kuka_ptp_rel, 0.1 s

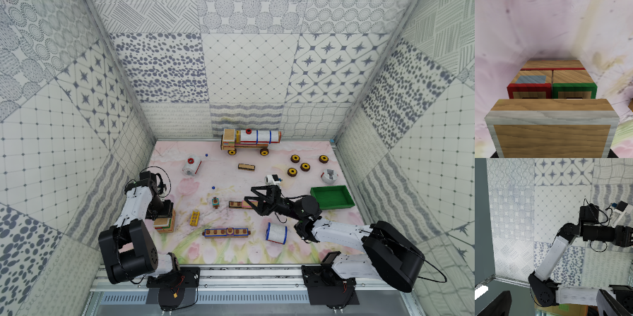R joints 41 76 24 70 -32 101, 212 5 285, 24 93 26, 4 26 -96, 74. L joints 18 80 55 -63 -2 14, 219 378 82, 0 1 -100, 6 -100 -1, 63. Camera -112 59 894, 63 -1 -78, -1 -100 0

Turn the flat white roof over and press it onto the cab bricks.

R: GRIP(74.1)
L: PTP_REL {A1 -0.14, A2 0.01, A3 -0.05, A4 0.05, A5 -0.01, A6 -0.13}
L: GRIP(22.4)
